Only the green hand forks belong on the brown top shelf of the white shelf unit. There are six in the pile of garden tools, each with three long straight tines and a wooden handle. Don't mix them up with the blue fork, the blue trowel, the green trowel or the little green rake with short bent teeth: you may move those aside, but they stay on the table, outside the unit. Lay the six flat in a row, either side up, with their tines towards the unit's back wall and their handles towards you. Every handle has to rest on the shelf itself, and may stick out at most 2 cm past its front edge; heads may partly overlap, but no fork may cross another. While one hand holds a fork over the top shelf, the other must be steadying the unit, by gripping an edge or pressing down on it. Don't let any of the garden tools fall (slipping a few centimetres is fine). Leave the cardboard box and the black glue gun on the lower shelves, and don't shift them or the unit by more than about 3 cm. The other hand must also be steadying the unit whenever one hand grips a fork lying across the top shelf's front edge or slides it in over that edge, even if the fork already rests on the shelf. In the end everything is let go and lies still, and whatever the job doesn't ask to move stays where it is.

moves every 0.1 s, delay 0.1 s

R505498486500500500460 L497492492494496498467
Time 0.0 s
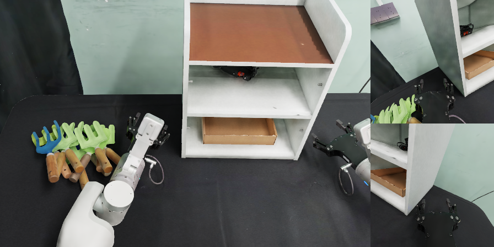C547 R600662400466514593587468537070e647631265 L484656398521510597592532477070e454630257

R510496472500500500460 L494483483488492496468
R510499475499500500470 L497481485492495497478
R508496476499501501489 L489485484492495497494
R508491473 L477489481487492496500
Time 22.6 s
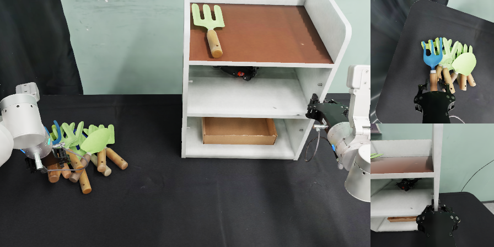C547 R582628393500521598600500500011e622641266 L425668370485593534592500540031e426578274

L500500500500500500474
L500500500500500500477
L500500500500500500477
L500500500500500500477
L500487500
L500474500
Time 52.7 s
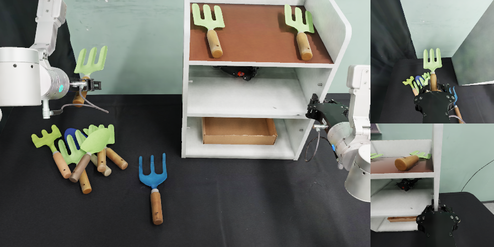C547 R582628393500521598600500501011e622641266 L449621391507566575600492498021e423573265

L536450513504502501490
L537451511504502501490e507499523
L540452510504502501490e509499526
L542455510504502500490
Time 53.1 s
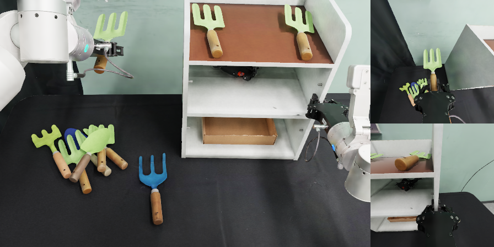C547 R582628393500521598600500501011e622641266 L462601395507562578600493496021e425571272

L545457509503502501490
L545457508503502501490
L548460508503502501490
L549464507503501502490
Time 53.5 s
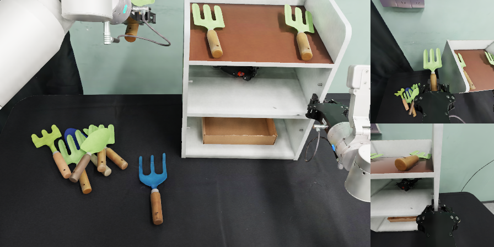C547 R582628393500521598600500501011e622641266 L481582399508559580600495494021e432567285

L546473505503501501490
L540480504502502501490
L535485503502501501490
L524490502
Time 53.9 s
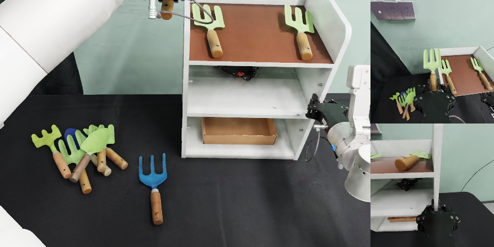C547 R582628393500521598600500501011e622641266 L498572401508556582600497493021e439563296

L526496501
L531498502500500502490
L539497501
L526498501
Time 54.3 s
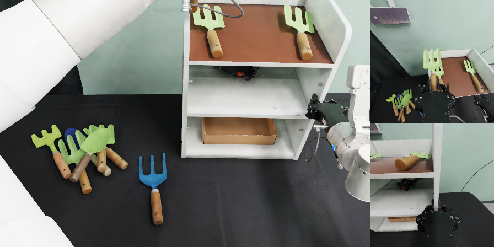C547 R582628393500521598600500501011e622641266 L510569402507555583600498493021e446560302

L525502501501500501490
L530506501
L539509500500500502490
L526507501e517489509
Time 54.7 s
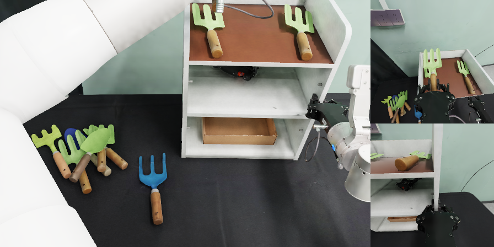C547 R582628393500521598600500501011e622641266 L522570402506554584600499493021e453558307

L525510500e516489507
L527511501500499502490
L535515500
L524511500
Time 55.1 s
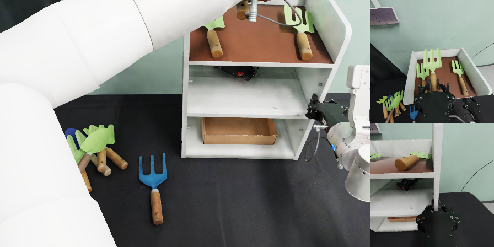C547 R582628393500521598600500501011e622641266 L533573402505554584600501494021e461555311

L522514500500500502490
L526518500e521495508
L534524498e526495509
L521514500499500502490
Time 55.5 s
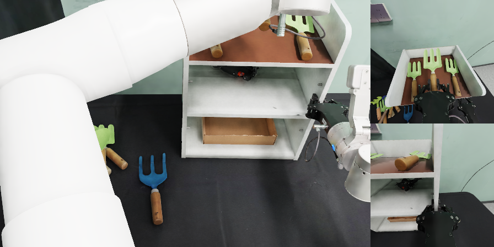C547 R582628393500521598600500501011e622641266 L544579402504554584600502494021e469555315

L520515500
L521519500500499501490
L524523499499499502490
L519519499e520499504
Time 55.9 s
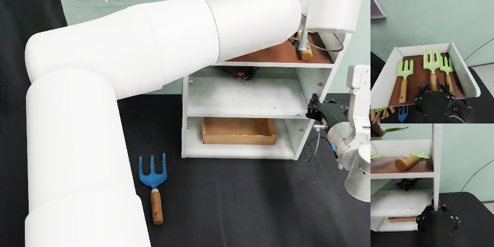C547 R582628393500521598600500501011e622641266 L553585402503555584600504494021e477555318

L511511500e512495501
L504510503498500501490
L502512505496499500490
L502513504495499500490
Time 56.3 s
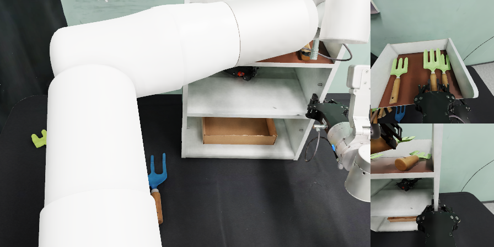C547 R582628393500521598600500501011e622641266 L557590403502557582600504495021e482555319

L502512503496500501490
L501509503
L501510502497500500490
L501510502497500500490
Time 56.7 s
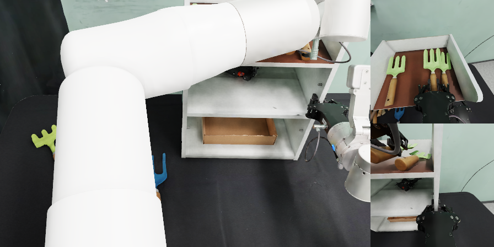C547 R582628393500521598600500501011e622641266 L558593404501560580600504495021e485556319

L501509502497500500490
L501507502
L500504501
L500503500
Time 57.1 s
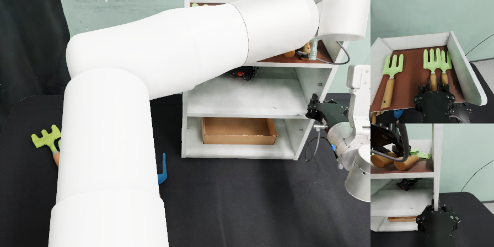C547 R582628393500521598600500501011e622641266 L559596405502563578600504495021e486557319

L500502499
L499502499
L499502500
L499502500
